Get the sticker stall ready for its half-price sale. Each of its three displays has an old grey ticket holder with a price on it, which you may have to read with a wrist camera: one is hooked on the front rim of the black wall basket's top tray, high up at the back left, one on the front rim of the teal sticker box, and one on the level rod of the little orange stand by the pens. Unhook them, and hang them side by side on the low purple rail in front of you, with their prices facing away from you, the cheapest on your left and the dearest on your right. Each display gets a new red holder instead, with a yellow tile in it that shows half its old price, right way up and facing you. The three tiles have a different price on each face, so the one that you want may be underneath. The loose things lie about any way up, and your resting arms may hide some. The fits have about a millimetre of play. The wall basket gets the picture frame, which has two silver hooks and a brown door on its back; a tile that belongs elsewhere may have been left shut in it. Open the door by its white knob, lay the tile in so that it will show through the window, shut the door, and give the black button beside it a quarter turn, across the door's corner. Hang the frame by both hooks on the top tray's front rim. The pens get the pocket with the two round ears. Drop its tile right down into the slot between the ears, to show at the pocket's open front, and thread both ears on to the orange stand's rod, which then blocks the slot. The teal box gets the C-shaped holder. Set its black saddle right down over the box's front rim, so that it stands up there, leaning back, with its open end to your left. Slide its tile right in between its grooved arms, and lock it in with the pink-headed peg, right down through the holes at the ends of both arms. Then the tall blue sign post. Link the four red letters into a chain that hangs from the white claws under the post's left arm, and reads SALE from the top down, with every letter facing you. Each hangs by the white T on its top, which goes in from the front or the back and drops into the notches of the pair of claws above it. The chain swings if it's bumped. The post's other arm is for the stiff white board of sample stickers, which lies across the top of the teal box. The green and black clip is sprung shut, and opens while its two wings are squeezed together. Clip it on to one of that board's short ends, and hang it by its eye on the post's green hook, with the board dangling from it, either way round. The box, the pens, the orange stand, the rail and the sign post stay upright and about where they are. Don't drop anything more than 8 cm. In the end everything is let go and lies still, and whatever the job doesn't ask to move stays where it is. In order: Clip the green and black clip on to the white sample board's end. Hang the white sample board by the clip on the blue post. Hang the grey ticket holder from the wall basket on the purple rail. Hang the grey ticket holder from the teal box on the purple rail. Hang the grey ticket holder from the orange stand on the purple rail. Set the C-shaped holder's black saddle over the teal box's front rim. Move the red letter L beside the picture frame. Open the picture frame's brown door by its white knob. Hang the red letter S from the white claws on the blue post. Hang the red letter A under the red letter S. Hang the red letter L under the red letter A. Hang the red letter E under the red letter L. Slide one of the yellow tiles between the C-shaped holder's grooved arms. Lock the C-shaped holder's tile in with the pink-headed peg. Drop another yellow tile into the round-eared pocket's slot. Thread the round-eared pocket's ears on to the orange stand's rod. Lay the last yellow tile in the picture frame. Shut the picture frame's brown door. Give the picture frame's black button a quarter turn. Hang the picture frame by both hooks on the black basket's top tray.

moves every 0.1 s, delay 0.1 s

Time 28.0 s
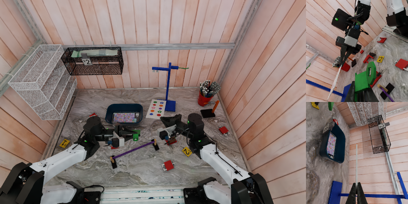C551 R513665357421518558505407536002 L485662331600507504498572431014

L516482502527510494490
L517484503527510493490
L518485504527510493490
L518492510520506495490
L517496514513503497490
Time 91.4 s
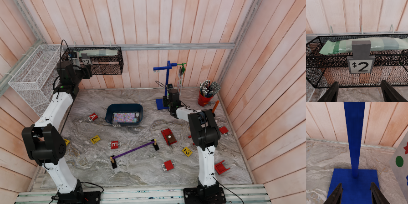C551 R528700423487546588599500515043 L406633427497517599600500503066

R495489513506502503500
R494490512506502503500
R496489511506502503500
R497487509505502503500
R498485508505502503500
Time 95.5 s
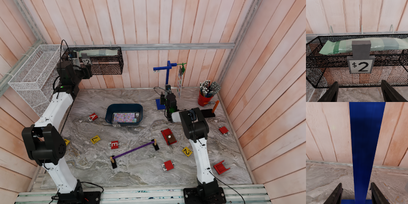C551 R524702436486515598599503513043 L406633427497517599600500503066

hold
hold
hold
hold
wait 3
R499499500501499500463
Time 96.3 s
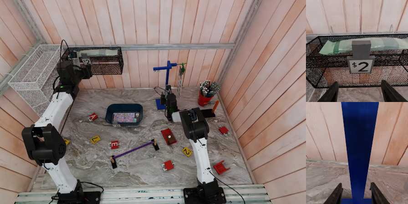C551 R525703436487516598599502513043 L406633427497517599600500503066

R499499500501499500463
R500499500501500500483
R499499500501499500494
R499499500501499500494
R499499500501499500494
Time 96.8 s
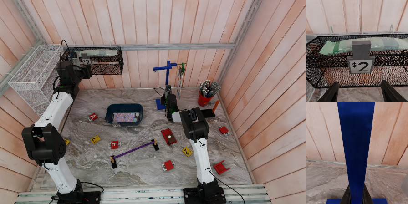C551 R525703436487516598599502513014 L406633427497517599600500503066

hold
hold
R502498500500502500490
R506497500500506500490
R507496498500508500490
R508497496500511500490
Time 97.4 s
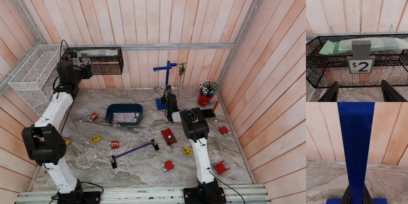C551 R525703436487516598599502513014 L406633427497517599600500503066

R511497495500514500490
R513497493500516500490
R513497492499517500490
R512497491499517500490
R511498490499517500490
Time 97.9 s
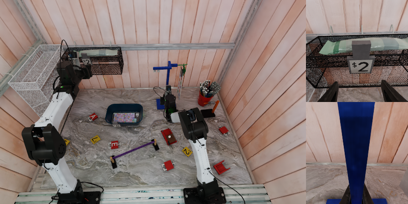C551 R526703436496516599600502503014 L406633427497517599600500503066

R510498489499516500490
R506498489499514500490
R502497490500511500490
R501499491500508500490
R500500492499506500490
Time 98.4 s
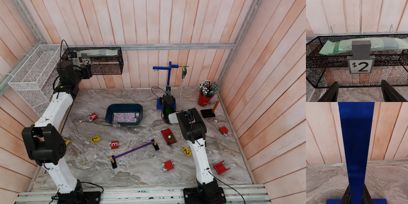C551 R528703434508515599600502491014 L406633427497517599600500503066

R499500493499504500490
R498500493499504500490
R498500493499504500490
R498500494499504500490
R498500494499503500490
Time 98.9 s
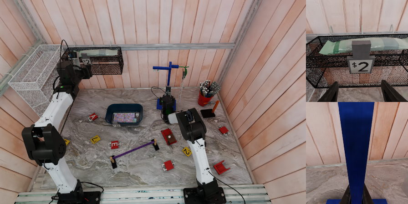C551 R528703434510515598599502489014 L406633427497517599600500503066

R498500494
R497500495
R497500496
R496500497
R496500498
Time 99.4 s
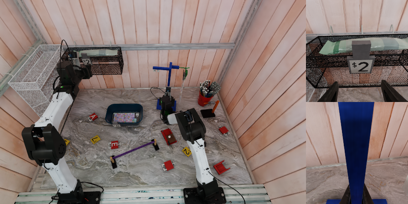C551 R529703433514515598599502486014 L406633427497517599600500503066

R497500499
R497500500
R498500500
R498500500
R498500500
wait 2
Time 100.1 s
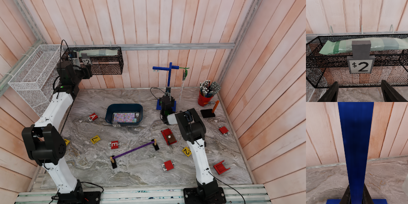C551 R528703432514515598599502485014 L406633427497517599600500503066

hold
hold
hold
hold
hold
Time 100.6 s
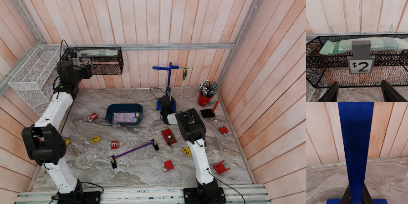C551 R528703432514516598599502486014 L406633427497517599600500503066

hold
R499500501500499500530
R499500501500499500530
R500499501501500500522
R509493503504504501500
R513492504504505501500
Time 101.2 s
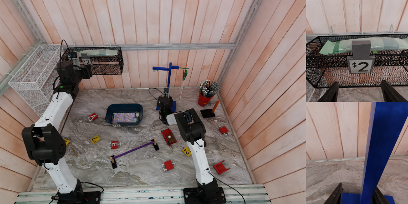C551 R525705431509519598600501491043 L406633427497517599600500503066

R512492504504505501500
R509491500504504501500
R507491497504503501500
R504490489503503501500
R502486482502502500500
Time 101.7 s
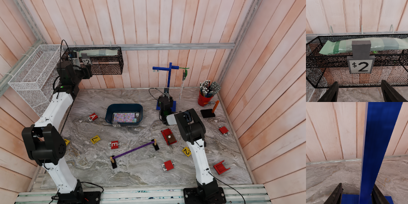C551 R525704431510518598599502489043 L406633427497517599600500503066

R501481479503502501500
R499477482504502501500
R496480485504501502500
R497488490
R499492491
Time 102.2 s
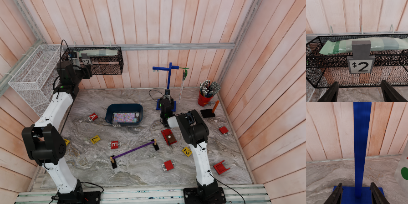C551 R526700424511517598599502488043 L406633427497517599600500503066

R500494492
R499492491
R498490491
R498489491
R498490491
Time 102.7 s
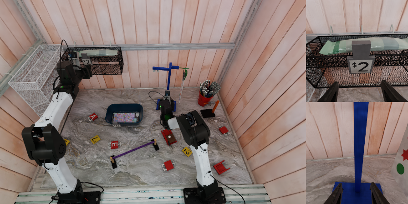C551 R526699420511517598599501488043 L406633427497517599600500503066

R499492494
R499494497
R499495499
R499495499
R499496499
R499496499
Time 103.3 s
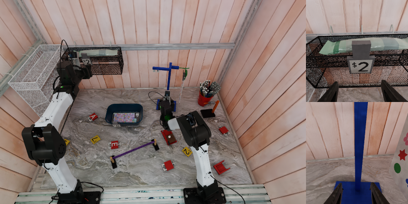C551 R526698419512516598599501488043 L406633427497517599600500503066

R499496499
R500496499
R500497499
hold
hold
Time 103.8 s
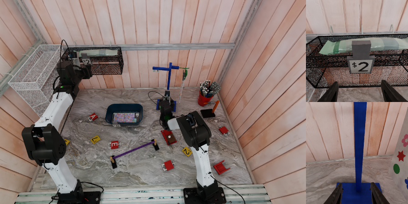C551 R526696419512515598599503487043 L406633427497517599600500503066

hold
R500502500
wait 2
L501501502
L501502504499499500500
L502502511
L501502516
L501503516
L502508515
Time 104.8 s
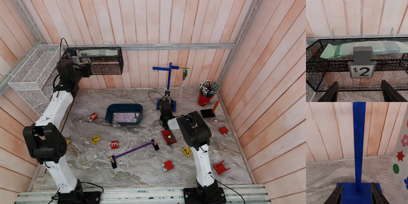C551 R526696419512515598599503487043 L406631429496515599600500504066

L503509514
L503507515
L503507511
L502508511
L502509511
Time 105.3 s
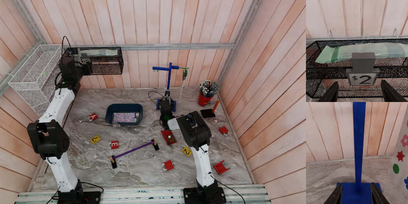C551 R526696419512515598599503487043 L406632433496516599600500504066

L502507513
L502509512
L502509510
L502508507
L502507505
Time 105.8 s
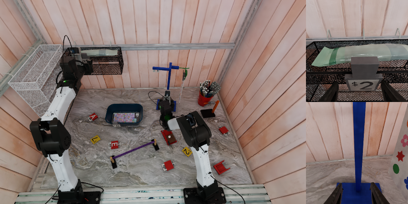C551 R526696419512515598599503487043 L406632436496516599600500504066

L502506504
L502506504
L502506504
L501505502
L500503501
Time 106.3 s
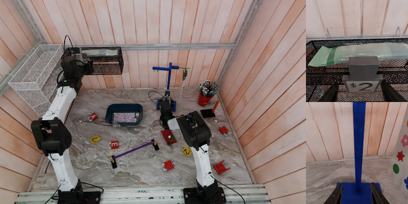C551 R526696419512515598599503487043 L406633437496517598600500504066

hold
hold
L500500500500500500478
L500500500500500500478
L500500500500500500488
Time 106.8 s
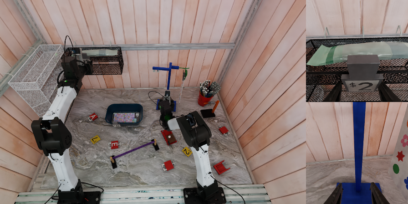C551 R526696419512515598599503487043 L406634437496518598600500504049

L500500500500500500495
L500500500500500500495
L500500500500500500494
L500500500500500500504
hold
L500497500
L500494500
L500486499
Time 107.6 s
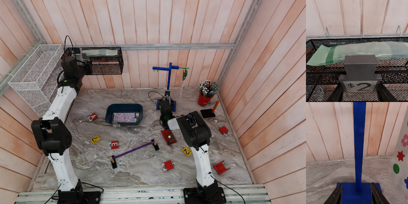C551 R526696419512515598599503487043 L406634437496518598600500504050

L500479498
L500471497
L499466497503500500500
L499465493
L499465490
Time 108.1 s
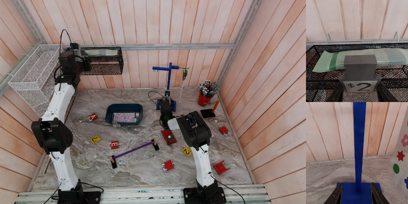C551 R526697419512515598599503487043 L406627436496519598600500504050

L499477491
L499490494
L499502498
L499505500
L499502500
